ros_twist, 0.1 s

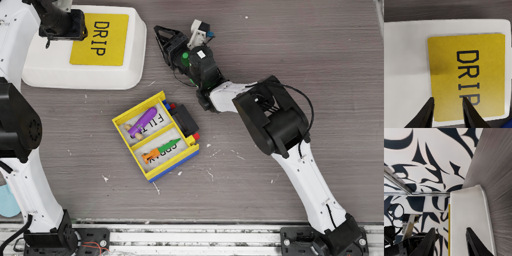R 534 92 73, 75 66 -1, 1 -2 -100, 40. L 506 298 128, 35 -9 -93, -9 -99 6, 40. Camera -8 -7 851, 33 1 -94, 0 -100 -2

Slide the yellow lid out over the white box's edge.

right_twist: {linear: {x: -0.002, y: -0.003, z: -0.001}, angular: {x: 0.00, y: 0.00, z: 0.00}}
right_gripper: {position: 0.040}
left_twist: {linear: {x: 0.014, y: 0.028, z: -0.083}, angular: {x: 0.04, y: 0.00, z: 0.05}}
left_gripper: {position: 0.040}
